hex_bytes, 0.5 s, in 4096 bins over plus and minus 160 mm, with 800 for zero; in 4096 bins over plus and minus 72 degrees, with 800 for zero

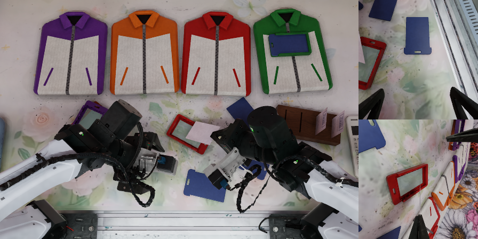R 77 788 210, -66 66 37, -54 -75 37, 0. L -67 797 132, 58 80 -14, -23 -1 -97, 89. Camera 872, -1 95 30, 100 1 0

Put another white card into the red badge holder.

8067A28D1805803800FFF80080080080080080002B
